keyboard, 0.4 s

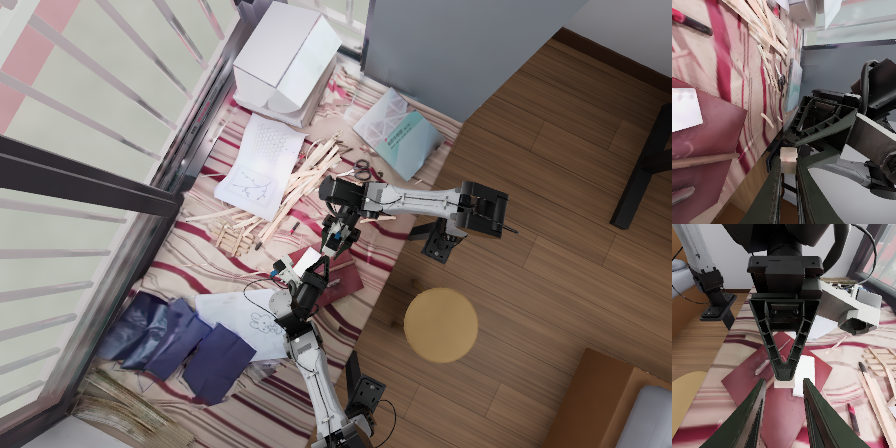R -18 982 -13, -43 39 -82, -89 -1 46, 39. L -28 980 -34, 43 38 82, 17 -93 34, 15. Camera 1127, 0 100 7, 100 0 0

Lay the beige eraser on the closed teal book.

R> w1 x1 L> x15
